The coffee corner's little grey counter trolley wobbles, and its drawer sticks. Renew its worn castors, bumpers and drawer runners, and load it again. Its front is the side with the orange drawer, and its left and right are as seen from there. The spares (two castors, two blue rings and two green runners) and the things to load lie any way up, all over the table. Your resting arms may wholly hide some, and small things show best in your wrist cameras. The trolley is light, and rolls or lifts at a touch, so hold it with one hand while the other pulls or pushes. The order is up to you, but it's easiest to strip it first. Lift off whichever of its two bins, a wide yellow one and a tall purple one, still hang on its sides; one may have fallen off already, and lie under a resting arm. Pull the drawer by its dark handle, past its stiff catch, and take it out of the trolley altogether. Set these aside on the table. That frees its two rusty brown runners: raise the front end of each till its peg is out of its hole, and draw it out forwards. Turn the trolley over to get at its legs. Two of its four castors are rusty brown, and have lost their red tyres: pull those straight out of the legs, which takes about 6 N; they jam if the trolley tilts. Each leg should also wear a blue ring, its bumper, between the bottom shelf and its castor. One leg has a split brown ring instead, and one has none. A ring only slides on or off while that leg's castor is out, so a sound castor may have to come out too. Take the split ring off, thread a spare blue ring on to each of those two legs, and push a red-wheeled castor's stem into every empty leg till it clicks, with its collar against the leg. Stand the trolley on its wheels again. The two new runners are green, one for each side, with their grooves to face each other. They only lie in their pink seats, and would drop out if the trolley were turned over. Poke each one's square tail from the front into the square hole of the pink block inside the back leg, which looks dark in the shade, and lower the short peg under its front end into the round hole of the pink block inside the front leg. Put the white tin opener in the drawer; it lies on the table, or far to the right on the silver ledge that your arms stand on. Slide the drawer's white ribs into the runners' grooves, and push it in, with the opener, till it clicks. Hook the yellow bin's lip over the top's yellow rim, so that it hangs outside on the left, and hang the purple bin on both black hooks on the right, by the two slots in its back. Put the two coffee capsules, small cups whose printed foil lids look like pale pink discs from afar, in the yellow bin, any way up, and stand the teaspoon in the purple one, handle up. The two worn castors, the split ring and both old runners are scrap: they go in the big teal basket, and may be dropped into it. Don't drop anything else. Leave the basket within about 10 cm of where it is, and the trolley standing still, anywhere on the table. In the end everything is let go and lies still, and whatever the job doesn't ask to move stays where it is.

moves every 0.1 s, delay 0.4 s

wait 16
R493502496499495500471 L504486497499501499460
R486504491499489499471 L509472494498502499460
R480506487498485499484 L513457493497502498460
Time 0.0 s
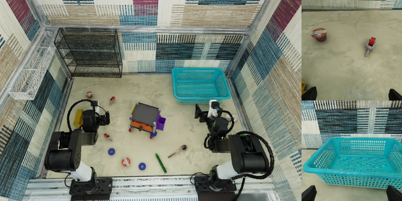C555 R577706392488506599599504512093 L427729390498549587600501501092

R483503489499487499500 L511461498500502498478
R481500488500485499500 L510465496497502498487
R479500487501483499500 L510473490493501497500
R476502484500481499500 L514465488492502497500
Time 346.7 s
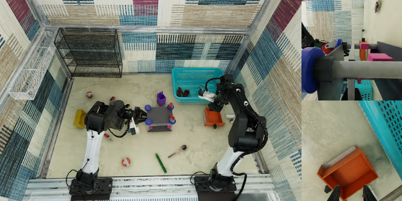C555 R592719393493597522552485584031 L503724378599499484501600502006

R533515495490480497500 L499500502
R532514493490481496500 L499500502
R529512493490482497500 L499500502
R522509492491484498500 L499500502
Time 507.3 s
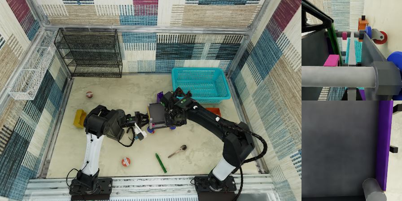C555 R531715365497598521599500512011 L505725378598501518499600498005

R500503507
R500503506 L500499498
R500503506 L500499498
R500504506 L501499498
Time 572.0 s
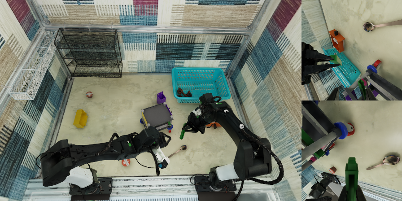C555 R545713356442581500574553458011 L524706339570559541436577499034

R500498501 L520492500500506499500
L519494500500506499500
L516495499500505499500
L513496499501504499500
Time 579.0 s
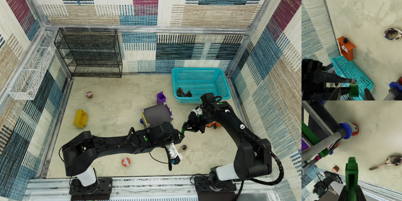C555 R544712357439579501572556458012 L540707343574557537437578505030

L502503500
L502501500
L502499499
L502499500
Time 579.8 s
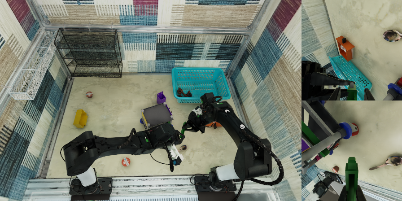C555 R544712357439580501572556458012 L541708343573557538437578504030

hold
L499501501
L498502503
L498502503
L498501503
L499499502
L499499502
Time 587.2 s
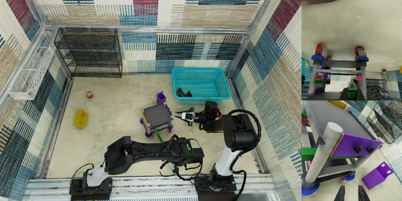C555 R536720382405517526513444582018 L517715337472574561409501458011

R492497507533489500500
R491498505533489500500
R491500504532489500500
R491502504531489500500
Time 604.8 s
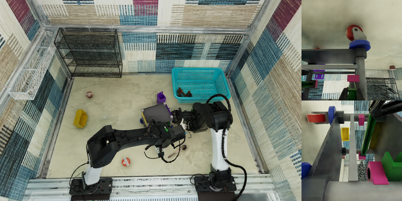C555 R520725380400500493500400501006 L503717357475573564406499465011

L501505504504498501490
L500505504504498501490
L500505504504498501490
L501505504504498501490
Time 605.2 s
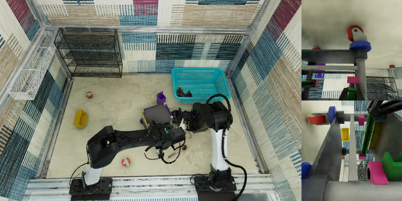C555 R520725380400500492500400501006 L504717356475572565407500464011

L500504503504498501490
L500503503503499501490
L500502502
hold
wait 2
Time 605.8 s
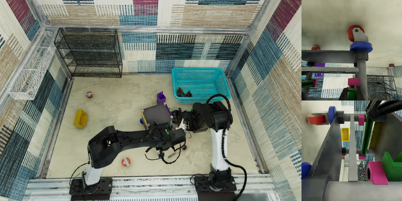C555 R520725380400500492500400501006 L504718357474569567407500463011

hold
hold
hold
L500500500499500500514
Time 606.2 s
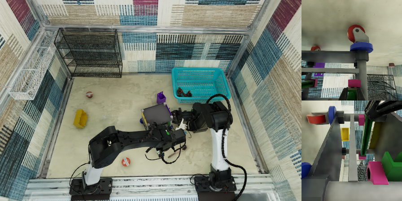C555 R520725380400500493500400501006 L504718357474569568407500463011

L501500500499500500508
L501500500499500500506
L500501498
L500501498
L500501498
L500501498
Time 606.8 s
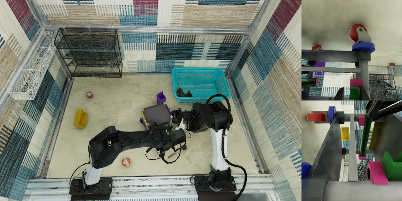C555 R520725381400500493500400501006 L504718357474568569407501463019

L504498488
L508496479
L505495466496495498500
L499495456494491497500
L493498465494490497500
L484499464492486497500
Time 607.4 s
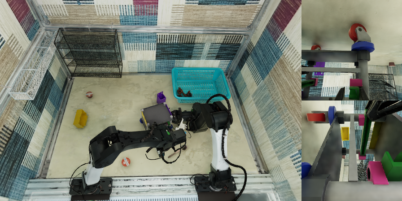C555 R520725381400500493500400501006 L505718356473568568407500463019

L479499461491483496500
L480498463491483496500
L480497464490483490500
L479497468489483485500
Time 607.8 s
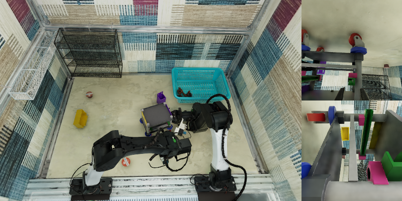C555 R520725381400500493500400501006 L506716345472571565409503458019

L479496477489484479500
L480496483489486475500
L487498490490488471500
L492502496491490470500
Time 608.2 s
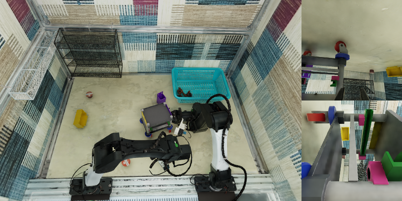C555 R520725381400500493500400501006 L502717337467577555417505444019

L497504499493493469500
L501505500494496467500
L504504502496500466500
L507502504498503466500
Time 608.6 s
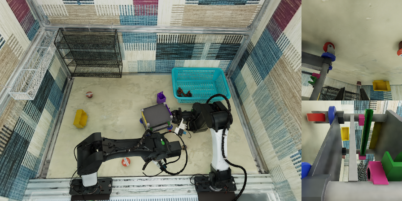C555 R520725381400500493500400501006 L494715334479587545427517433019

L510500506500505465500
L513498508502507465500
L514497509504509465500
L515495510506511465500
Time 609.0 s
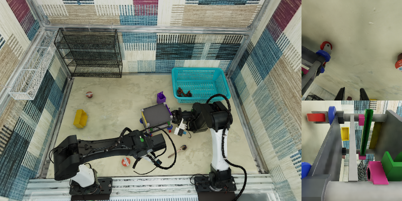C555 R520725381400500493500400501006 L488718334499591541438532428019

L516492511508514465500
L517489512510516465500
L518486513513518465500
L519484513515520466500
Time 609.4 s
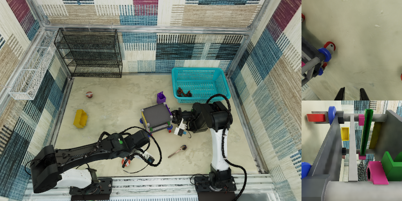C555 R520725380400500493500400501006 L484721337523588542448548429019

L519481513518522467500
L520478514520524468500
L520475515523526469500
L519473516525528470500
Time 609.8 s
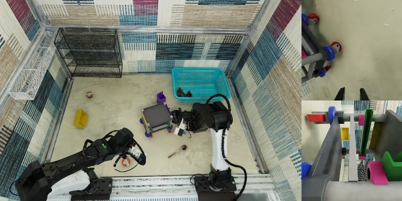C555 R520725380400500493500400501006 L481725340546577544458563434019

L518473516527529472500
L517471517529530472500
L518468523531531472500
L518467528532531472500
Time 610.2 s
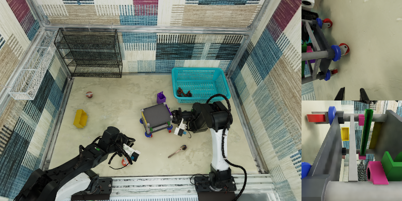C555 R520725380400500493500400501006 L480728346566561543467576444019

L518465533533530474500
L518459536534528475500
L515459530533525478500
L511465512526520484500
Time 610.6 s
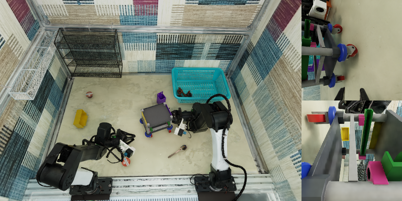C555 R520725380400500493500400501006 L480733354583543535475585453019

L508472504520517487500
L506478502516515489500
L504484506513514490500
L502486504511512492500
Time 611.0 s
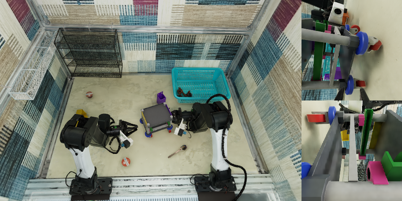C555 R520725380400500493500400501006 L483730368594520527486596475019

L502485501509511493500
L502486499509510494500
L501489499507510494500
L501491499507509495500
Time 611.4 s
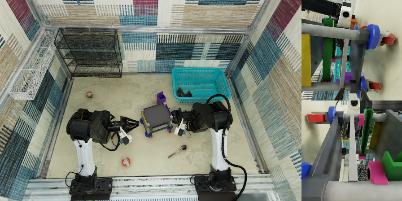C555 R520725380400500493500400501006 L485728372597511520492598484019

L500492499506509495500
L500491496506507496500
L499491493505506497500
L499491491505505498500
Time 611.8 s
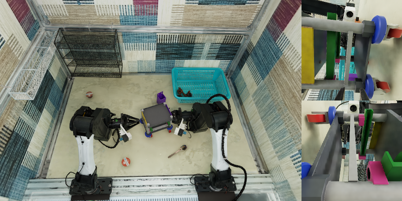C555 R520725380400500493500400501006 L485727375599506516496599488019

L499492491505505498500
L499493492504505498500
L499493492504505499500
L499495493503504499500
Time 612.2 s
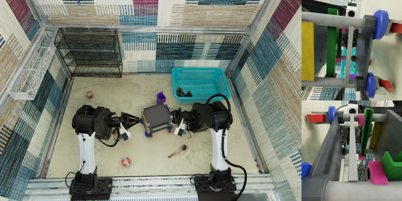C555 R520725380400500493500400501006 L486727376599504514498599490019

L500496495502503499500
L500497497
L500499498
hold
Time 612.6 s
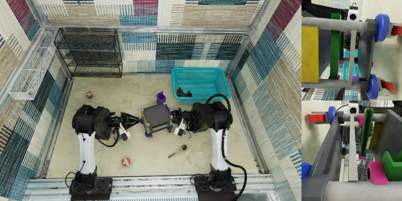C555 R520725380400500493500400501006 L485726375599502511499600492019

hold
L500502500
L500502500
L500502500
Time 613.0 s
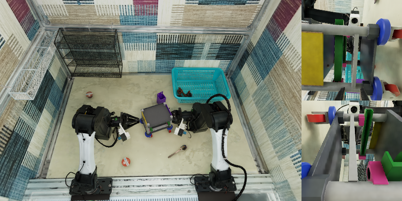C555 R520725380400500493500400501006 L485724374600501508499600495019

L500502500
L500502500
hold
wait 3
L506501498
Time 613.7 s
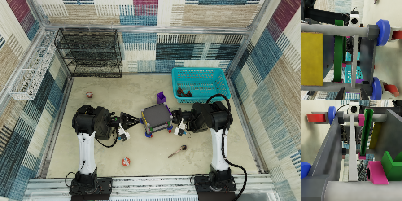C555 R520725380400500493500400501006 L485725374600501509499600494019

L511502495500502500500
L515502494
L517501494501503500500
L518499494502503500500
L518499495503504500500
L518499496504505500500
L518498497504505499500
L513498500504503499500
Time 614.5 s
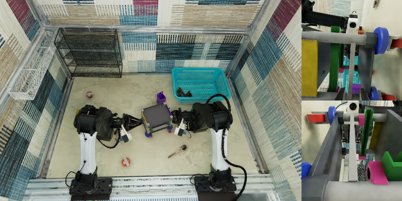C555 R520725380400500493500400501006 L490726372600502506499600492019

L512497500504503499500
L511496500504503499500
L512495500504503499500
L510496500504503499500
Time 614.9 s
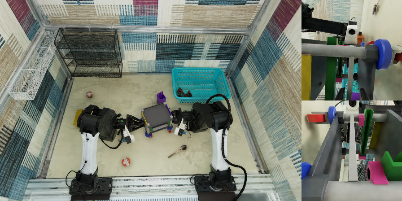C555 R520725380400500493500400501006 L494727370600502501499600493019

L510496500504503499500
L510496500504503499500
L511496500504503499500
L509496500504502499500
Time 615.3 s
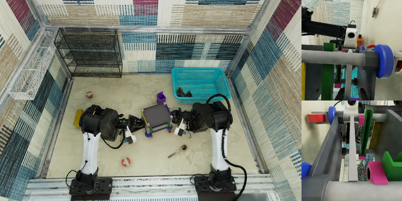C555 R520725380400500493500400501006 L497726369600501498499600494019

L506497501503502499500
L505497501
L504497501
L504497501
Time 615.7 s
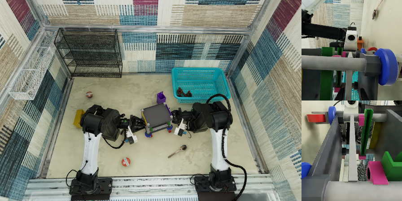C555 R520725380400500493500400501006 L499726368600501496499600495019

L504497501
L504498501
L502498500
hold
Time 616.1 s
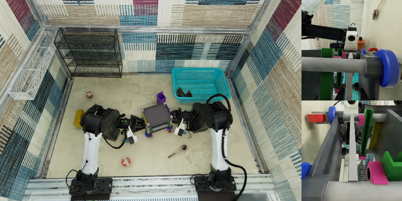C555 R520725380400500493500400501006 L499726368600501496499600496019

hold
hold
L500499500500500500482
L500499500500499500482
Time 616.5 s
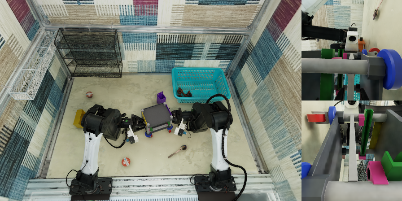C555 R520725380400500493500400501006 L500726369600500495499600497019

L500500500500499500494
hold
hold
hold
